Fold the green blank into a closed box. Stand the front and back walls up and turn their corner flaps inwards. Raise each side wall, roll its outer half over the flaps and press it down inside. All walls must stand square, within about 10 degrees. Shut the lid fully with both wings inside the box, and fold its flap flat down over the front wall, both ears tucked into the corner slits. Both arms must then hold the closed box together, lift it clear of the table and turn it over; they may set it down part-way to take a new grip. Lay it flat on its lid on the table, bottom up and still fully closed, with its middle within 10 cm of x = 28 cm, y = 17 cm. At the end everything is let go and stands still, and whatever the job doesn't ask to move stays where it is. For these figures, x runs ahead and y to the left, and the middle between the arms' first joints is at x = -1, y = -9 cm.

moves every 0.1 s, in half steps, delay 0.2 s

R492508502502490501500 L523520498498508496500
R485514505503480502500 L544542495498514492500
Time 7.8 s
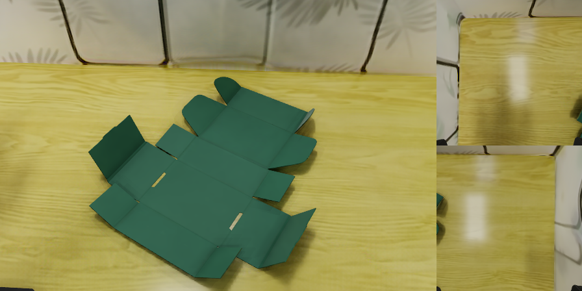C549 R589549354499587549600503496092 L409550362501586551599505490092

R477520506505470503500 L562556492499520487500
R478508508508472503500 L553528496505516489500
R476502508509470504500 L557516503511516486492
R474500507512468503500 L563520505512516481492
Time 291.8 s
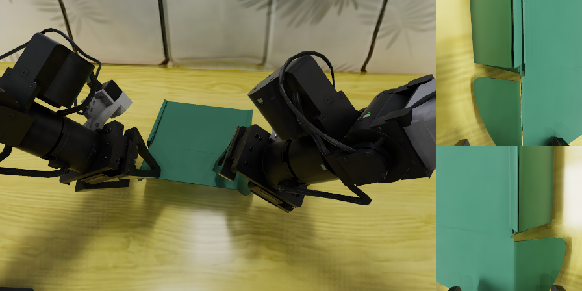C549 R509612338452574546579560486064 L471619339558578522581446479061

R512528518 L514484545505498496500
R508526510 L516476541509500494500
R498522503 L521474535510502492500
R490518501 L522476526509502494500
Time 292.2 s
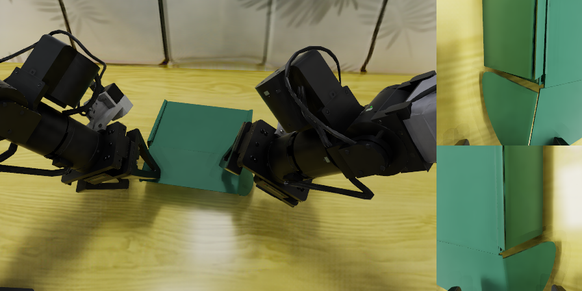C549 R512613341453575546580559485064 L471621341556580521583447482061

R486518500 L524478522509502494500
R482514503 L524478522509502494500
R479510503 L525478521509500494500
R481510504 L526480519506500494500
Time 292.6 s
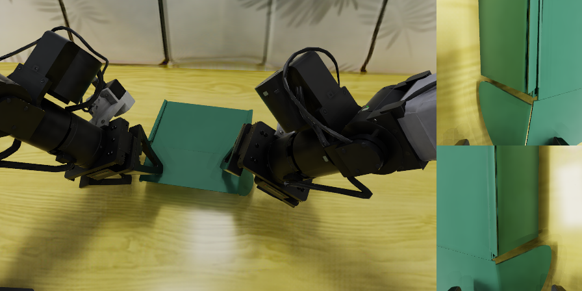C549 R511614341453576545580558485064 L472621342557579522582446481061

R482512503 L526480522506500494500
R481514500 L525480523506498494500
R484512499 L523478524508498495500
R487512499 L519478522508498495500
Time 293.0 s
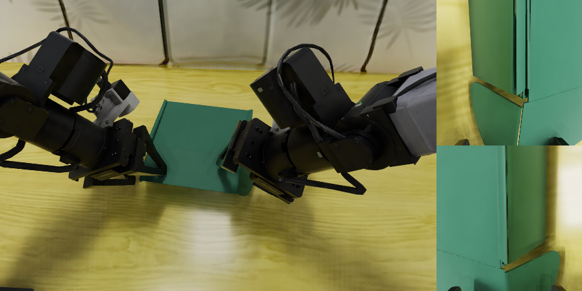C549 R510614342453576545580558485064 L474621342557579521582446480061

R489512498 L516478522508496495500
R489512498 L514480523508496495500
R489514498 L515480521506498494500
R492510497 L515480521506498494500
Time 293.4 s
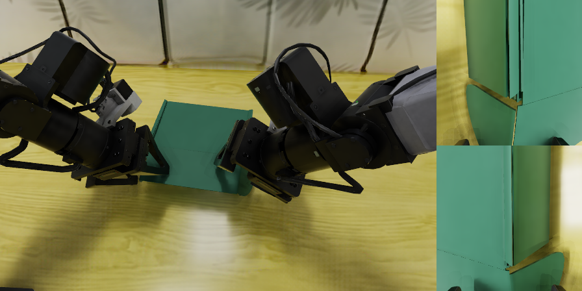C549 R509614342453576545580558486064 L474621342557579521582446480061

R497504501 L513482520506498494500
L509488513
L503496507
R503502502
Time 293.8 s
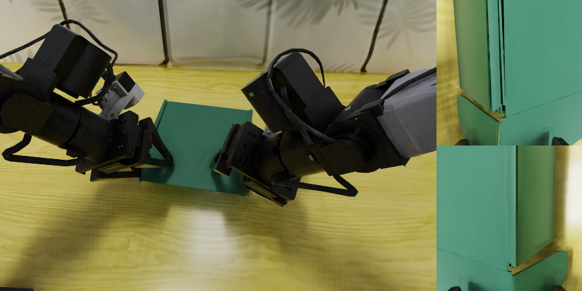C549 R508615342452576545580559486064 L476618344559577524581445479061

R504504500
R503504499
R503504499
R503504499
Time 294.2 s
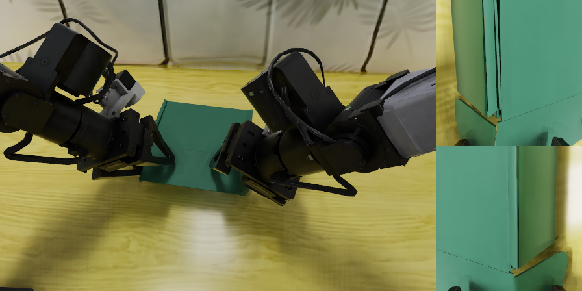C549 R508615342453576545580559485064 L476618345559577524581445479061

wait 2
R499502497 L501500498
R498502499
R497502498
R496500500
R494498501 L501500498
R493496503 L502500497
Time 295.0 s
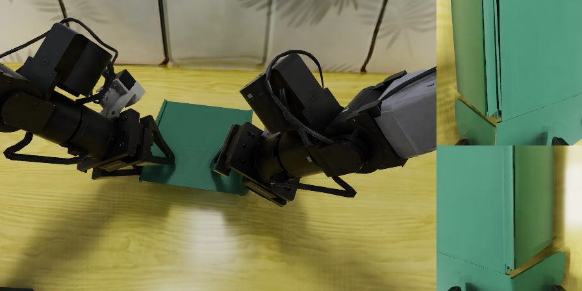C549 R508616342453576545580558485064 L476618345559577524581445479061

R493494503
R491492503 L504500498
R491492503 L504500498
R491492503 L504500498
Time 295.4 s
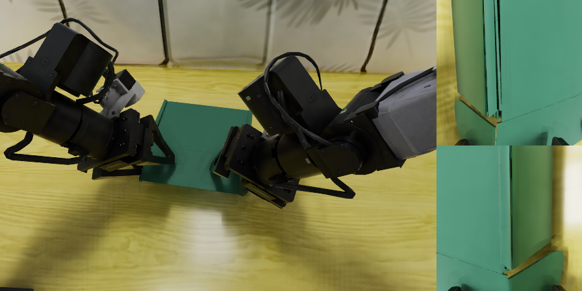C549 R507616342454576545580557485064 L476618345559577524581445479061

R491492503
R492492505
R492492505
R495494504
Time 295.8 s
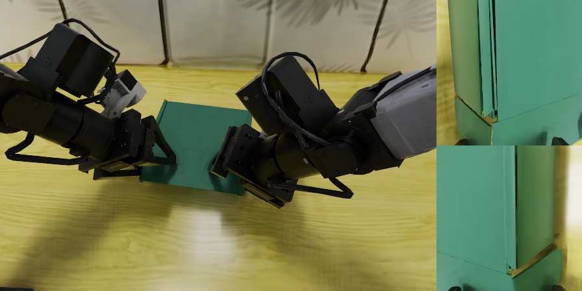C549 R507616342454576545580558485064 L477618345559577524581445479061

R495492504
R496494502
R497496501
hold
hold
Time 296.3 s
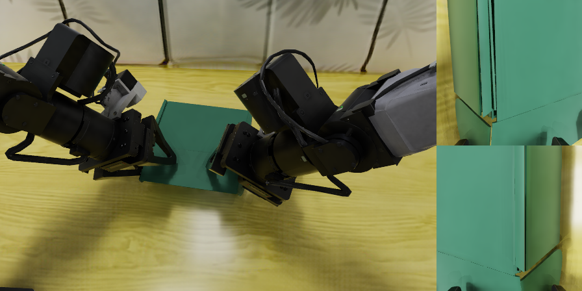C549 R506616342453576545580558485064 L477618344559577524581445479061

hold
hold
R500500500
R497500501 L501500498
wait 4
R500502500
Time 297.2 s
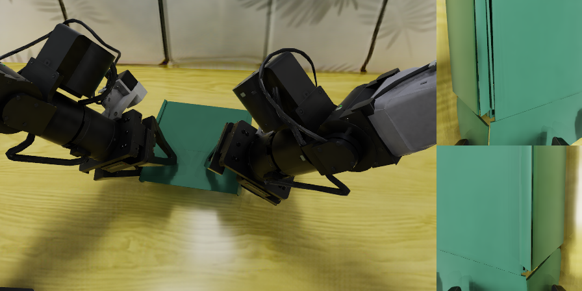C549 R506615342453576545580558486064 L477618344559577524581445479061

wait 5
R500502500501500498500
R500502500503500499500 L500500500503500499500
R500504500506500499500 L500502500504500500500
hold
R501504503507500500500 L499504502507500500500
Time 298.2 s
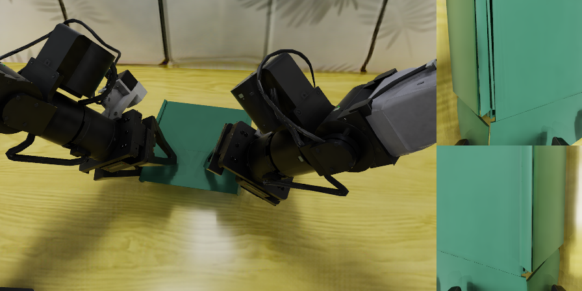C549 R505615342453576546580558486064 L477618345559577525581445478061

R503504502507500500500 L497504501506500499500
R504506500507500500500 L497508498506500499500
R506510499507500497500 L494510494504500500500
R508512498507500497500 L493512493504500500500
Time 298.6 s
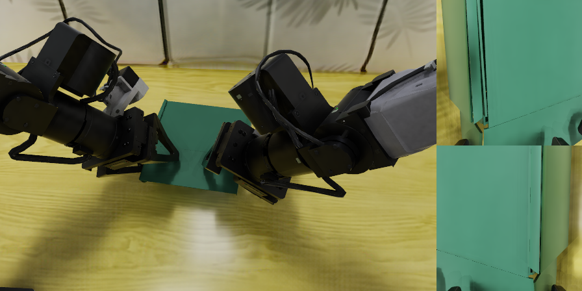C549 R505615343453574548580559487064 L478617346560575527580445477061

R509514497507500497500 L494510494506500502500
R512516496 L494510494
R509514497 L496504495
R504506498 L497500498
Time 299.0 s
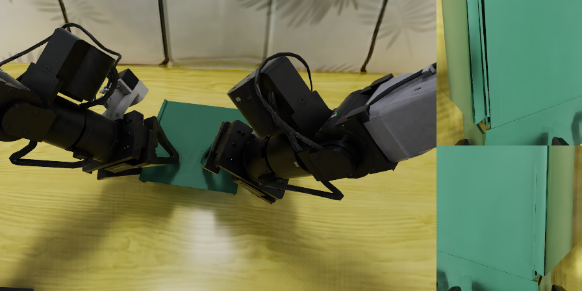C549 R505615343454573551580559488064 L478619345559575528580446476061

L495500497
L496500495
hold
hold
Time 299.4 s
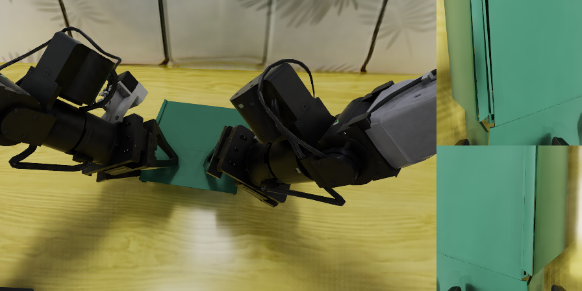C549 R505616343454572551580559489064 L477619345559575529581446476061

hold
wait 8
L492490497511496505500
L485482493521494509500
L479474491530490512500
